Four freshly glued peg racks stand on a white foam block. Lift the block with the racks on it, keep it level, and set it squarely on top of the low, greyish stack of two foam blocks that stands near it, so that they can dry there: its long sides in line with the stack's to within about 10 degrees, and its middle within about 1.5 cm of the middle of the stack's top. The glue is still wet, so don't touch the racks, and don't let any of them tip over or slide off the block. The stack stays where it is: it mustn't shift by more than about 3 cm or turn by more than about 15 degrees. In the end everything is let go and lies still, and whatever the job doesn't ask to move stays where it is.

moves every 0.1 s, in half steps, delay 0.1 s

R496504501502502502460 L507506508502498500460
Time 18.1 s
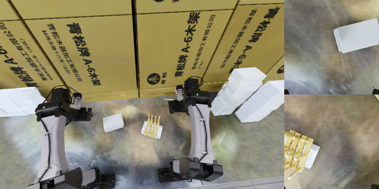C547 R551645350496590544600501508092 L415645336499588547600497507092

R493510505505506505460 L515514514502498500460
R487528501504508509460 L537538527498500498460
R482538498503510513477 L557552539495504497477
R479546495503514515486 L582562545495508495487
R477552495502516517500 L598568548495510493500
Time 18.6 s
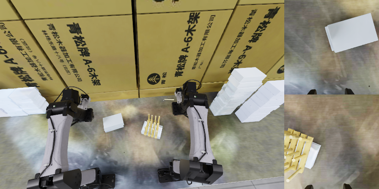C547 R550653349495591541600505502032 L425654340505590542600495500031

R475566494500518518500 L620580549493514486500
R475574492498518520500 L636586553492518482500
R473580492497520522500 L644592552490520481500
R473582494497520522500 L648596551489522483500
R471582494497520522500 L652584554492522480500
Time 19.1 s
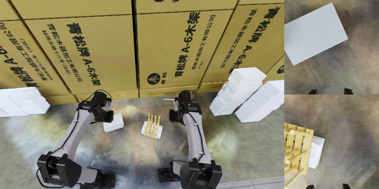C547 R548672345491594533599513490031 L452673347516594530598488484031

R471580494500520520500 L653570558495522478500
R473578492498518520500 L644568554492522480500
R475574492496516520500 L635566546492520482500
R477566493494514517500 L620552541494518482500
R479564491493512515500 L607540536496516483500
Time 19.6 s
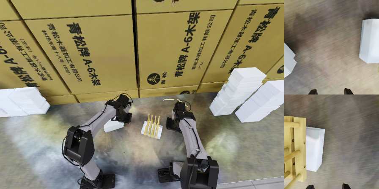C547 R545691340486595526595520478031 L477693353525595516593480470031

R488542491493508511500 L571524524496510489500
R494524490495506505500 L540514513495508495500
R495506495 L521502507497504495500
R495504495 L517492506
R495504493 L516490503
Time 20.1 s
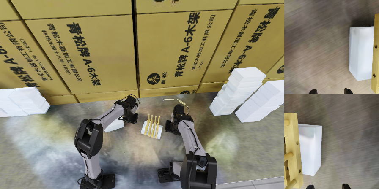C547 R544696340485596525594522474031 L483699356527595512592478466031

R495504493 L516490503
R495504493 L516490503
R495504493 L516490503
R495504493 L516490503
R495504493 L516490503
R495502495 L514492501
R497500497 L509498498
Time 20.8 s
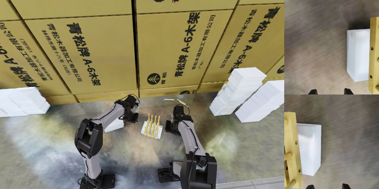C547 R544696339485596524594522473031 L485697357529595513591477466031

R497500497 L505502495
R497500497 L503504495
R497500497 L501502494
R496498499 L501502494
R496498499 L501502494
R496496499 L501500494
R496498499 L501502494
R496498499 L501500494
R496498499 L501502494
R496496499 L501502494
R496496499 L501500494
R498496500 L501502494
L501502494
L501502494
L501500494
R499514514506500501500 L506526499
R502532529510500500500 L511552505500500500500
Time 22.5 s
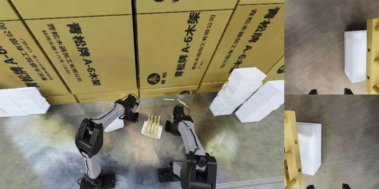C547 R544697339484596524593523472031 L485697357530595513591476466031

R506562538511502498500 L516582512
R508584545509504496500 L517606516
R505592540505506495500 L516612512499498504500
R502586537503506495500 L514606509501496504500
R493562531504504493500 L516578500501496504500
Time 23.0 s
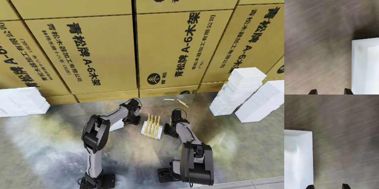C547 R543713341483596523593523471031 L489714358529595510590476465031

R489546524504504493500 L514558493503496507500
R487524522504504493500 L513534495503496505500
R489512520501504494500 L510522494503496507500
R491504521503502497500 L508516493501496504500
R493500521502500498500 L508514493502498502500
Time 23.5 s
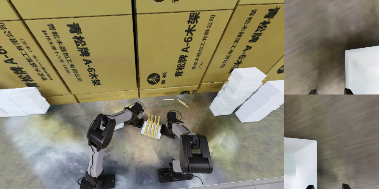C547 R539718344484596524593523472031 L494719357530595510590475464031

R484492527507498504500 L521508490501502496500
R472486535512494511500 L538504484498506489500
R456478543516488518500 L561496475496512481500
R437468552523484528500 L583488465496518472500
R439468552523484526500 L583490465496518472500
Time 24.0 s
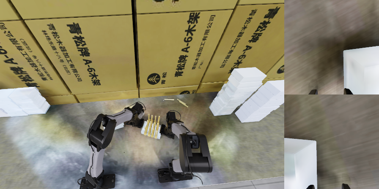C547 R539718344484596524593523471030 L494719357530595511590475465030

R439468552521484525500 L581490467496518472500
R439470552521486525500 L581490467496518472500
R441468553521486525500 L581490467496518472500
R441468553521486525500 L581490467496518472500
R441468553521484525500 L581490467496518472500
R442470551521484525500 L581490467496518472500
R439470552521484525500 L581490467496518472500
R440448548521484525500 L579462468496518472500
R441428546521486527500 L576432472498516471500
R435410543519484527500 L566414472496514470500
R432396540519484527500 L556398471496514472500
R414390545517480526500 L536382469496510470500
R397392547512476527500 L520370467498508471500
R375386554514472530500 L494372464496504470500
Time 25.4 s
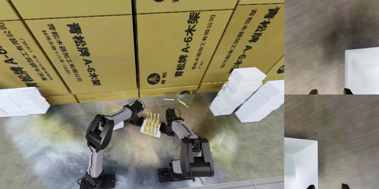C547 R536708345484596522594521473030 L491711358529595510592476468030

R362382558514470530500 L480380459494502472500
R343388560514466530500 L468390458494500470500
R330396563514462530500 L462400457493498468500
R314412563513458532500 L455418461495496468500
R305426559512456531500 L451434463497496467500
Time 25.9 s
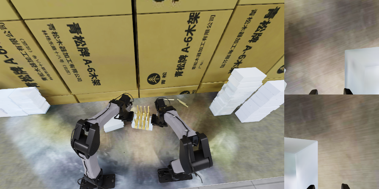C547 R517693353480596522597522489030 L471695359528595516595475482030

R294444553510452531500 L448456466497494467500
R287454547509448533500 L447468470499494467500
R283460538507446534500 L451472473501494467500
R279462529504444536500 L452472475503492468500
R281462519502444537500 L459470483505494468500
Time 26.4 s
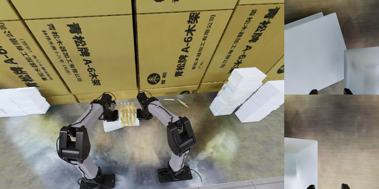C547 R491691363477596516597522509030 L444693358524595521597474503030

R282462511500442537500 L464468488507494469500
R293466499496444536500 L474470496507496469500
R299468490494446536500 L481472504509498469500
R314468479494450536500 L497472505509502469500
R324468473494454536500 L508472508511504470500
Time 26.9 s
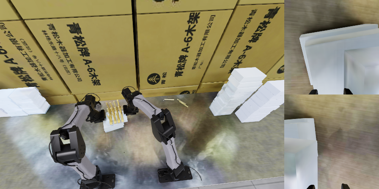C547 R468691371474596512594522527030 L423692358520595526594474521030

R343470469494460536500 L529474508509508469500
R356472466496462538500 L541478507509512469500
R374474458494466538500 L557480509509516469500
R383474456494468538500 L568480507509518469500
R387474455494470538500 L570480507509520469500
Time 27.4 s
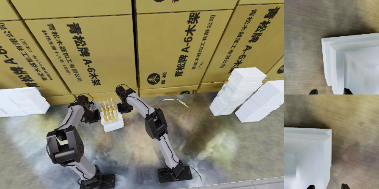C547 R461690373473596511592522532030 L417692358518594528593474526030

R387474455494470538500 L572480508509520469500
R387474455494470538500 L572480508509518469500
R387474455494470538500 L572480508509518469500
R387474455494470538500 L572480508509518469500
R387474455494470538500 L570480507509518469500
R380490457496468538500 L568486509512514472500
R376506460497466540500 L563492510516510473500
R374518458497464540500 L560502507516508473500
R372528457498464538500 L558508505516508473500
R375518456498466538500 L560506505514510472500
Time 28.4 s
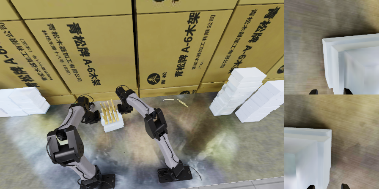C547 R460694373473596509592522533030 L416696357518594527593474527030

R376508458498468538500 L562504508514510472500
R383508456496468538500 L564504506510512472500
R388512453494470536500 L565506502508512473500
R388506453494470536500 L567502503508512473500
R388500453494470536500 L567498503508512473500
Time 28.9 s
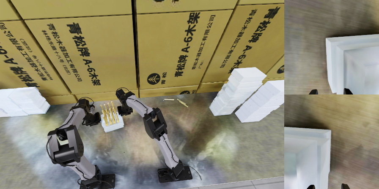C547 R460698373473596509591522534030 L416699357518594528592474528030

R388498453494470536500 L567498503508512473500
R388498453494470536500 L567498503508512473500
R390496453494470536500 L565498502508512473500
R388496453494470536500 L567498503508514473500
R388498453494470536500 L567498503508514473500
R388498453494470536500 L565498502508514473500
R419502470496476526500 L544504495504510480500
R450506487498484516500 L523510489500506490500
R479504502502490509500 L505508479498504498500
R508500518505494503500 L489506467495504503500
R522494521507494504500 L477504456495506503500
R538486525507494504500 L469500448496508501500
R556460525514494503500 L453466444503506503500
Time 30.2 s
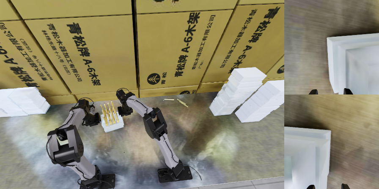C547 R461700373473596508591523536030 L414699356518595527593475527030

R572430528521496505500 L446432447513506505500
R576396519532498505530 L454400441519506508530
R575376511536498506530 L465384437523506509530
R563378504536498504540 L476380441525506510540
R555388500532498503534 L482386445525504510533
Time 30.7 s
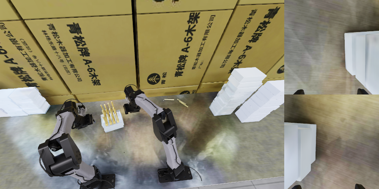C547 R474683373468593519590523537070 L403685348513591538594476525071

R531430499522498503522 L489420465519502506521
R511464494510498502506 L494450482511502505505
R504490499 L500476492
R505500503 L500484492
R507500506 L500488490
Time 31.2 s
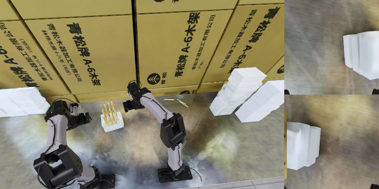C547 R477674372465590525589523539091 L401675345510589545594477524092

R507500506 L500488490
R507500506 L500488490
R507500506 L500488490
R507500506 L500488490
R505500505 L500488490
R505500505 L500488490
R503500503 L500488492
R503500503 L499488494
R503500503 L501488496
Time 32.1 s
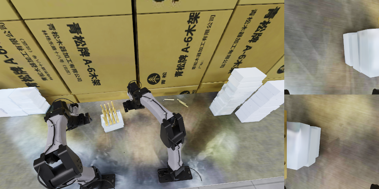C547 R477674372465590525589523539091 L401676344511589544594477523092

R503500503 L500488498
R503500503 L500488498
R503500503 L500490498
L500494498
R503500503 L498496498
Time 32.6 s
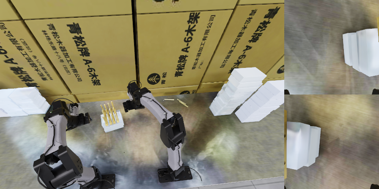C547 R477674372465590525589523540091 L401675344511589545595477523092

L500496498
R503500503 L500496498
L500496498
L500496498
L500496498
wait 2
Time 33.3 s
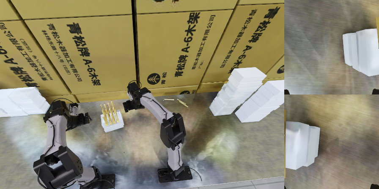C547 R477674372466590526589522540091 L401674344511588545595477523092

hold
hold
hold
hold
hold
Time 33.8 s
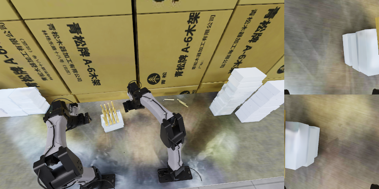C547 R477674372466590526589522540091 L401674344511588546595477523092

hold
hold
hold
hold
hold
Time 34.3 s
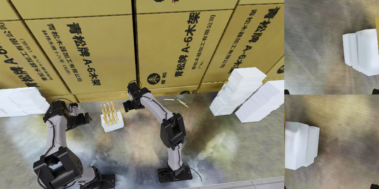C547 R477674372466590526589522540091 L401674344511588546595477523092

hold
hold
hold
hold
hold
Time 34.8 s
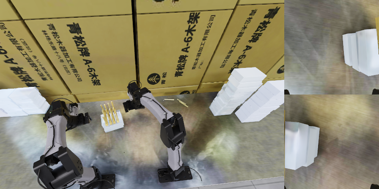C547 R477674372466590526589522540091 L401674344510588546595477523092

done
